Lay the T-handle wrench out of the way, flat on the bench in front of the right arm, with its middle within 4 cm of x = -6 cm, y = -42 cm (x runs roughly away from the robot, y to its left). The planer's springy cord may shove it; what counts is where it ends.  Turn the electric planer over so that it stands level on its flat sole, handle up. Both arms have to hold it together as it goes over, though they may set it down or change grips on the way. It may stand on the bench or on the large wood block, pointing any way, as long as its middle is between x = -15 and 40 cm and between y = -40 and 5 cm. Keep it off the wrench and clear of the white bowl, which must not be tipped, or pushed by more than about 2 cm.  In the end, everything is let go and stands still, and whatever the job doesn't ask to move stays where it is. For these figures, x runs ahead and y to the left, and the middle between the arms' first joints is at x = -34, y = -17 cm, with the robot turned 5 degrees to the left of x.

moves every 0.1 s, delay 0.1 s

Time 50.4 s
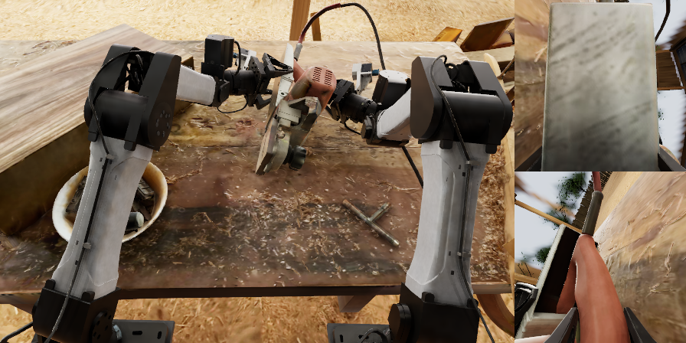C551 R543617414431511571541587526045 L522611414591522536527404491078

R512499487500506496490 L511496489498512496490
R512500487500506496490 L511496489498511497490
R513501485499507496490 L511496488497512497490
R513501486498505496490 L511497488497510497490
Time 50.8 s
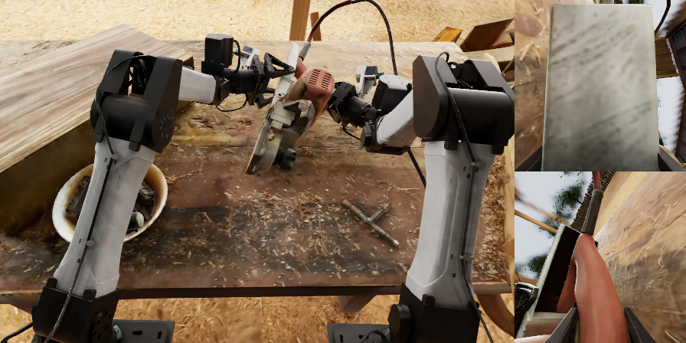C551 R544616412437511577545586525045 L523611413594519529524404485078

R513503487498505496490 L511500488496510497490
R513506487498505496490 L511502488495509497490
R512507488498504496490 L511503489495509497490
R512507490497502497490 L510503489494507498490
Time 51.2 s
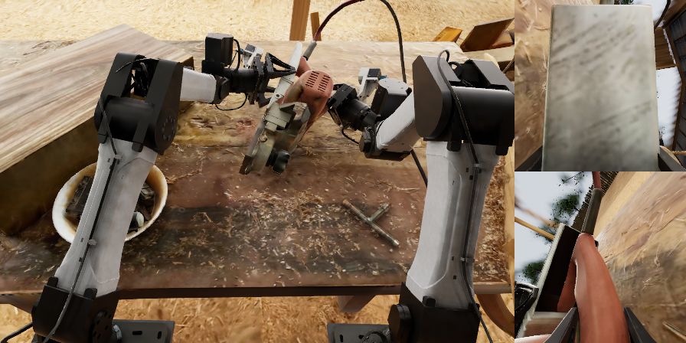C551 R545616410442510581548584524045 L524610413596517523522404481078

R511508491496500497490 L509503490494505498490
R511508491495500497490 L509503490494505499490
R511508491495500497490 L509503490494505499490
R511508491495500497490 L509503490494505499490
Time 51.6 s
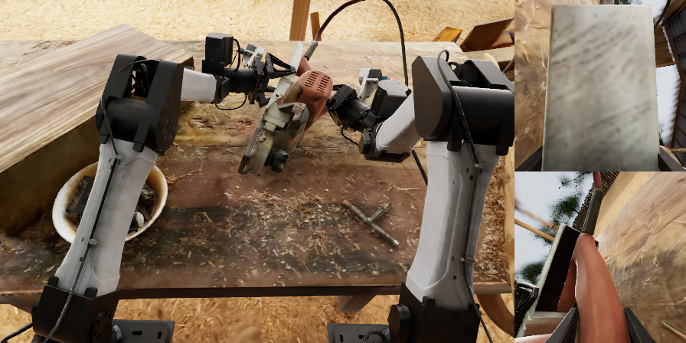C551 R545616410443510582548584524045 L524610413596517522521404481078

R510507493496500497490 L509503490494504499490
R509507495497499497490 L506503492494502499490
R507507496498499498490 L505503494494501499490
R505507497 L505503495495501499490
